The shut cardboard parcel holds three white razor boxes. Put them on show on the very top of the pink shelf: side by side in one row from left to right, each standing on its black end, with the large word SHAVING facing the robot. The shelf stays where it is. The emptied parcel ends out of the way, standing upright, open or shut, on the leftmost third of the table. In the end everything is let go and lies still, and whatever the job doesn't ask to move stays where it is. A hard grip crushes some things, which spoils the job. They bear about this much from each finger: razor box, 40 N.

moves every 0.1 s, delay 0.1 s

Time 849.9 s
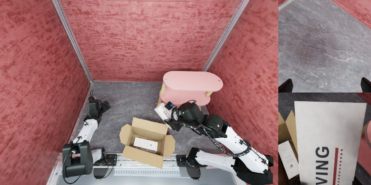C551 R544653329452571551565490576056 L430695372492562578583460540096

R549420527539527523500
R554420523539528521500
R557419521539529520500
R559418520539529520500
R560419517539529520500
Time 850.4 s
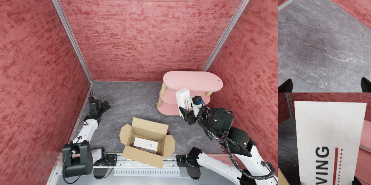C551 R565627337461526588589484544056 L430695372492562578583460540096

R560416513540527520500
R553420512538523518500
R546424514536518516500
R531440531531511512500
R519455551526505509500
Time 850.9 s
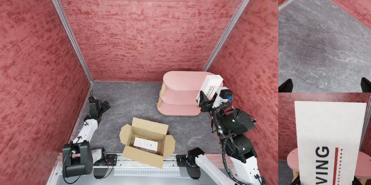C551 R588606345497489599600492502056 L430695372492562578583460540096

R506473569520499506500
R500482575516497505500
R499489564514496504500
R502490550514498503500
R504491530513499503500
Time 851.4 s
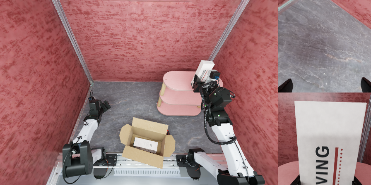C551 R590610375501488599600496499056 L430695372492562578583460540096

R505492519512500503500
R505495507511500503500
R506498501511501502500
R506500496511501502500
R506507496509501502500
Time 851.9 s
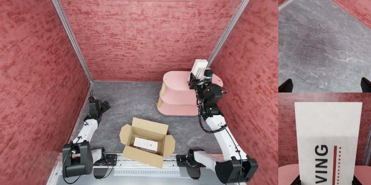C551 R589616386499486599600498501056 L430695372492562578583460540096

R506510496506502502500
R507513497503502502500
R507513499
R507513499
R506513500
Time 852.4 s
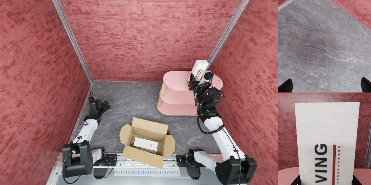C551 R589616385498478597600498501056 L430695372492562578583460540096

R507513500
R507513500
R506513500
R506513501498502501500
R506512502497502501500
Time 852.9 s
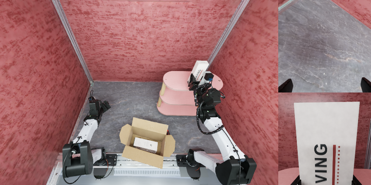C551 R589616385498476597600499501056 L430695372492562578583460540096

R506512503496502501500
R505512504495502500500
R505512504495502500500
R504512504495502499500
R504512504495502499500
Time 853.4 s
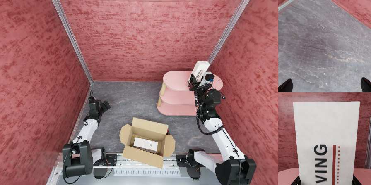C551 R590616384498475597600500502056 L430695372492562578583460540096

R503508503495502499534 L509495493500506502480
R502504502495502499534 L518490485499512505480
R499493499499501499520 L536479469498525510489
R495474494506500499500 L552472456496536514500
R495467493509499499500 L561471447494543517500
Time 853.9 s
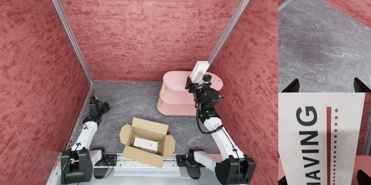C551 R591625386501487599600500499089 L435690368498560580589465529077

R495467493509499499500 L563471444492546518500
R495467493510499499500 L562473442491547519500
R495467493510499499500 L561476439491547520500
R495466483511499499500 L559478438490546521500
R495465474511499499500 L556479437491544521500
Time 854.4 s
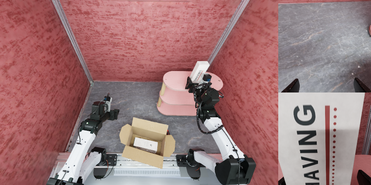C551 R592625386502489599600500498089 L461674350529565570595486473077

R494463459511498499500 L549479441492541521500
R493465449510497499500 L542482445493537521500
R491468434508495500500 L537483449493535522500
R490472425506494500500 L537483450494535522500
R484482433501486503500 L538484448495538523500
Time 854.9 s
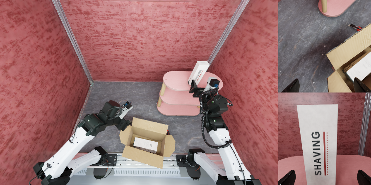C551 R592617369502483598600500498089 L487660329549576542565501424077

R479493447496478506500 L540486447495541525500
R475503470491472509500 L530509453494543528500
R472509485488468510500 L521531461493544531500
R465506488490464512500 L506548471493538531500
R461501489492461513500 L501546475493535527500
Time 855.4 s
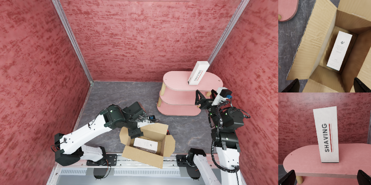C551 R592618353489490599599509512089 L506658314542590515518507402077

R459498489493460513500 L498530480494527518500
R459495488494461512500 L496520484495520512500
R461492486496464510500 L493510488496512508500
R465489484499467509500 L492506490496508506500
R472486485501474506500 L492504492496504505500
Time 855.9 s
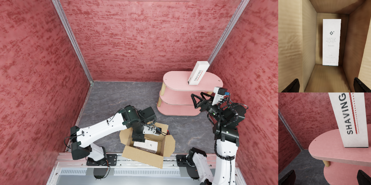C551 R583626353452503588582535544089 L509671309523597500485504401077

R477484486504479503500 L492504492496503505500
R482483489506485500500 L492504493496502504500
R487482490508490498500 L492504493496502504500
R491482492509493496500 L494503494497501504500
R492482493509495496500 L495503496497500503500
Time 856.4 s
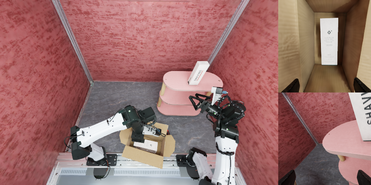C551 R578627351438503578571545555089 L508671308522598498482502402077

R493482494509495496500 L497502497
R493482494509496496500
R494484495509496496500
R496487496507497497500
R498492498505499498500
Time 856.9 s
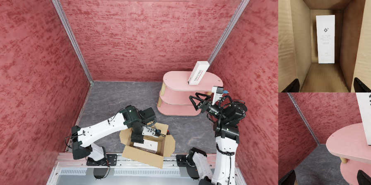C551 R577625350436501576570541559089 L507672307519598496482499402077

R499496499
hold
hold
hold
hold
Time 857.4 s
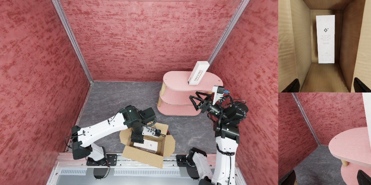C551 R577622349434498575569537562089 L507672307519598496482499402077

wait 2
R501502501
R501502501
R501502501 L502511500
R501502501 L504522499
R501502501 L506541499
L509551499
R500502500 L510556501502499497500
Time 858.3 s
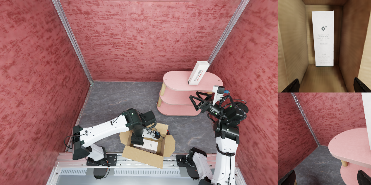C551 R577622349434498575570536562089 L507681306516599494482497402077

L512555503503499495500
L513549506504499494500
L513544507504499493500
L512537506503499494500
L510534505503499495500
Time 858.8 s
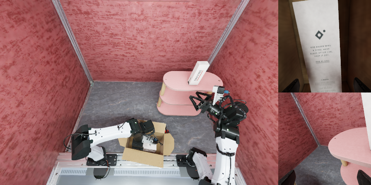C551 R577622349435498576570537561089 L507703305516599494482497402077

L509526504502500497500
L507522504
L506514503
L504509502
L502507501
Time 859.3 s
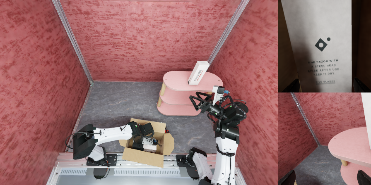C551 R577623349435498576570537561089 L509711306519598496482499402077

L500506501
L500506501
L499506501
L499506501
L499504501
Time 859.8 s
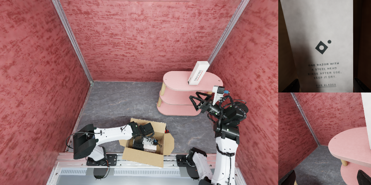C551 R577623349435498576570537561089 L509711306519598496482499402077

L499502501
hold
L499500501501500500495
L499500501501500500495
L499500501501500500491
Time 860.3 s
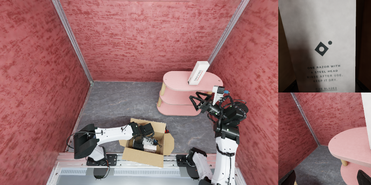C551 R577623349435498576570537561089 L509712306519598496482499402073

L499499500500500500491
L500499500500500500491
L500499500500500500491
L500499500500500500491
L500499500500500500491
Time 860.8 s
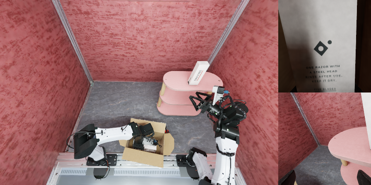C551 R577623349435498576570537561089 L509713307519598496482500402058

L500499500500500500491
L500499500500500500495
L500499500500500500495
L500499500500500500495
L501499500500500500506
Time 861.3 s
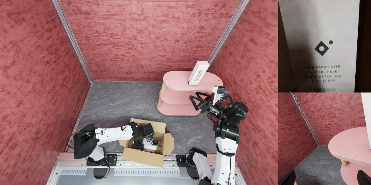C551 R577623349435498576570537561089 L509713307519598496482500402056

hold
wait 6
R500500500500500500495 L501487500
R500500500500500500495 L501476500
R500500500500500500494 L501454500
L500437500
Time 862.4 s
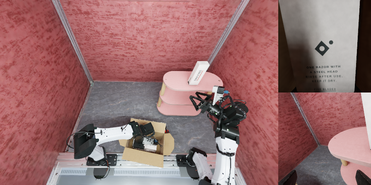C551 R577623349435498576570537561084 L509709307518598496482499402056

L498423499500500498500
L493419497500500499500
L488422496499499500500
L486425495498498500500
R489502498500495503500 L493438505492491491500
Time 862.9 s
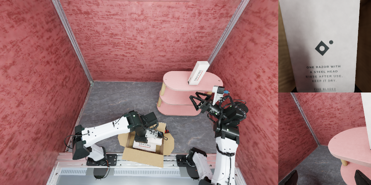C551 R577623349435498576570537561083 L513681308524597499482503402056

R478504495500491505500 L503451514485484482500
R458506489501483510500 L512469523478478474500
R446504485503479513500 L522472525477477466500
R441502483504478516500 L529467523478479459500
R443497484505479518500 L531462523479480455500
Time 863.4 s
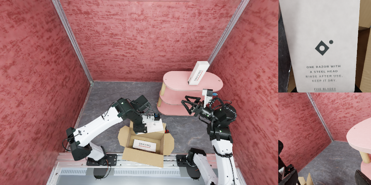C551 R562630345420495560551547572082 L513663318548588494508489401056

R446492486506481519500 L526454525481483452500
R448489487507482519500 L519447526483486450500
R455487490507485519500 L507440524486492450500
R461486490507487518500 L498433521489497450500
R472483491508491517500 L494436515494501456500
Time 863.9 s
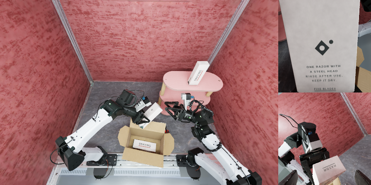C551 R537636339407481532516557580082 L515654330584554497524458412056

R478481491509493515500 L493442508497504462500
R488479492509496513500 L495452501500507470500
R494480493508498511500 L495460498502507476500
R499483496507500508500 L496468496504506482500
R501487497505501506500 L496473495505506487500
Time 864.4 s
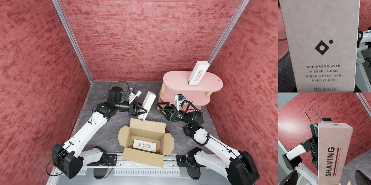C551 R528636337407470522501557582082 L513643336597523499512444418056

R502490499504501504500 L497478494506505490500
R501492499503501503500 L497483494507504493500
R501494500502501503500 L497486494507503494500
R501495500502501502500 L497489495506503495500
R500495500 L497490495506503495500
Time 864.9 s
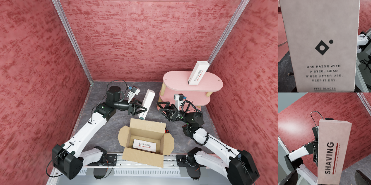C551 R529634336408466521499554584082 L513638336599515496506443418056

R500497500 L497491496506503496500
L499494497504502497500
L500497499503501499500
hold
hold
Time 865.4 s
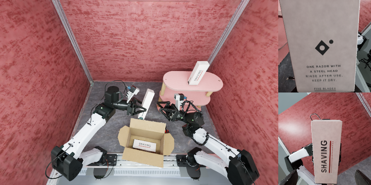C551 R529633336409465521499553585082 L512636334599511494501447415056

hold
R489497501
R479495502
R470492504
R469490508
R470489510501504500500
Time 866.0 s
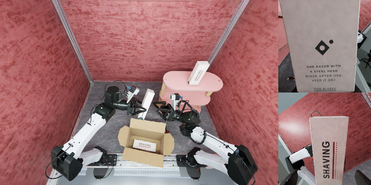C551 R522632335408464518496554584082 L512636334599511494501447415056

R472490511501504499500
R478492511501504499500
R483493510501504499500
R491496507501503499500
R495497504
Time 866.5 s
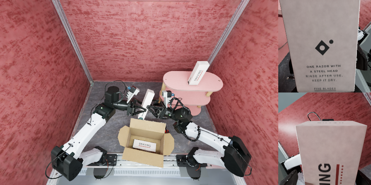C551 R511629338409464519497554584082 L512636334599511494501447415056

R499498503
R499497502
R499497501
R499498501
R499498501
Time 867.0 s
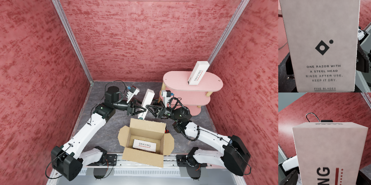C551 R511629338409464521498553585082 L512636334599512494501447415056

hold
hold
hold
hold
hold
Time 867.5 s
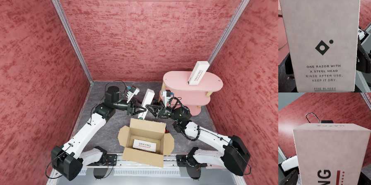C551 R511628339409465521499553585082 L512636335599512495502447415056

R500500499500500500495
R500500499500500500495
R500500499500500500491
R500499499500500500491
R500499499500500500491
R500499499500500500491
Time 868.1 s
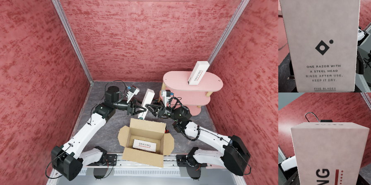C551 R511629339409465521499553585070 L512636335599512495502447415056

R500499499500500501491
R500498499500500501491
R501498499500500501491
R501498499501500501491
R501498499501499501491
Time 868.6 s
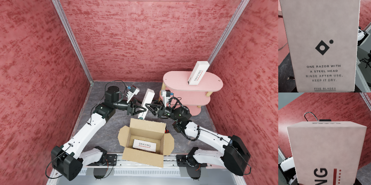C551 R510629339409465522500553585056 L512636334599511494501447415056

R501498499501499501495
R501498499501499501495
R501498499501499500495
R501499499501499500506
R501498499
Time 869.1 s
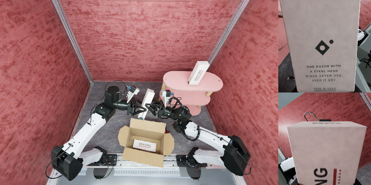C551 R510629339409465522500553585055 L512636334599511494501447415056

R500499498
R500499498
R500498498
hold
R500498499
R500498499
R500498498
R500498498
R500498498
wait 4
L499500500499500500516
L499500500499500500516
L499500500499500500510
R501500504499503501500 L499500500
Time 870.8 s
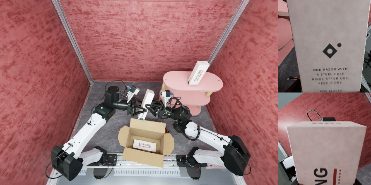C551 R510628337408465518497552586055 L512636334599511495501447415071

R501501505498503501500 L500501500
R502501505498503501500
R502501505498503501500 L499501500
R501502505498503501500 L499501500
R513505502 L488497502
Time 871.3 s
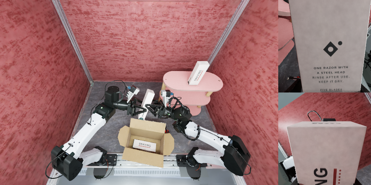C551 R510628338408465519498552586055 L512636335599511495501447415071

R525509498 L477494503
R546502505501507497500 L465491505501496502500
R561489512504512495500 L459487503503493504500
R564476521506518493500 L458488500505485509500
R559477528504520489500 L459490498505477514500
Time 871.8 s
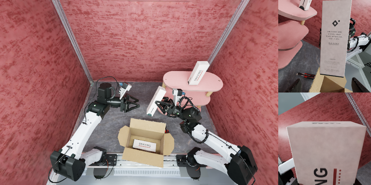C551 R527623342413462531509549587055 L500633340599513505511448416071

R553478536502521486500 L459496499505470517500
R553480541500523485500 L457501505504465520500
R555484537499524485500 L455505511503462521500
R558485532499526485500 L453506515502460522500
R563488518498529484500 L451506517502458522500
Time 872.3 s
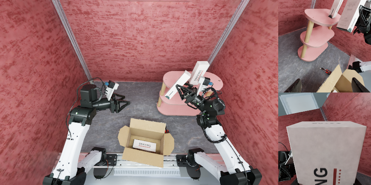C551 R554606356427464557546536581055 L485627341586528543551461423071

R567488505497532483500 L449504517503458522500
R567492488495534482500 L449502517504458522500
R567494478494535482500 L449501516503459520500
R563500477492533483500 L451500515503461518500
R560506481490531485500 L450498514504462517500
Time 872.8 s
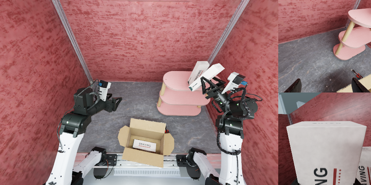C551 R584592353458469585585518549055 L470626345550541576587482454071

R556508484490528487500 L456496511504467515500
R556511489489526490500 L460494509504471512500
R549513510491522492500 L467494506504477509500
R542513531492518493500 L474494504503482507500
R529520562493510496500 L482495501502488505500
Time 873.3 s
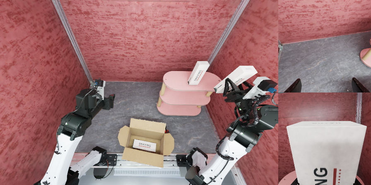C551 R606587346493474596600502508055 L459626348517543589598497482071

R527526580493509499500 L488496500502492503500
R521532584493508500500 L492496500501495502500
R516529577495508498500 L494497500501496501500
R511529558495507497500 L495497499501497501500
R502525539497505495500 L497497499
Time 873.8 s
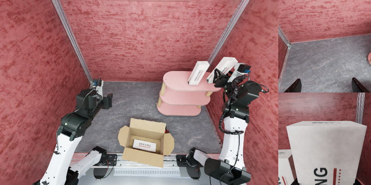C551 R612599375497486599600505504055 L456625348510542590599500489071

R499521521499504495500 L498498499
R498524513499502496500 L499498500
R499527509499501497500
R497526505
R495519502501499497500
